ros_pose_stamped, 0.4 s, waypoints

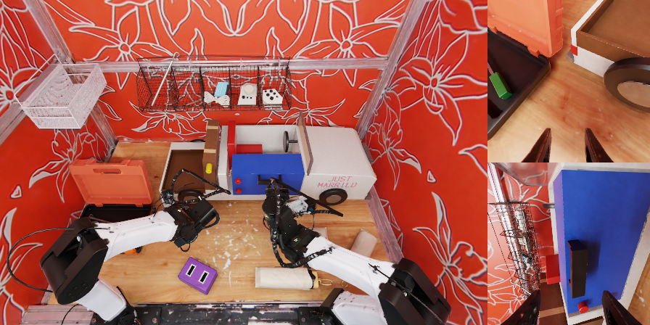R 332 -142 201, 97 1 -25, -25 2 -97, 62. L 293 200 87, 60 49 -64, 56 -82 -11, 33. Camera -127 -54 874, 65 1 -76, 0 -100 -1
right_pose: {position: {x: 0.3321, y: -0.1422, z: 0.2015}, orientation: {x: -0.557, y: 0.562, z: -0.426, w: 0.438}}
right_gripper: {position: 0.0620}
left_pose: {position: {x: 0.2934, y: 0.2001, z: 0.0871}, orientation: {x: -0.872, y: -0.243, z: -0.389, w: 0.170}}
left_gripper: {position: 0.0326}

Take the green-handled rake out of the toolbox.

right_pose: {position: {x: 0.3322, y: -0.1430, z: 0.1964}, orientation: {x: -0.567, y: 0.561, z: -0.428, w: 0.425}}
right_gripper: {position: 0.0617}
left_pose: {position: {x: 0.2825, y: 0.2708, z: 0.0919}, orientation: {x: -0.815, y: -0.356, z: -0.392, w: 0.235}}
left_gripper: {position: 0.0316}
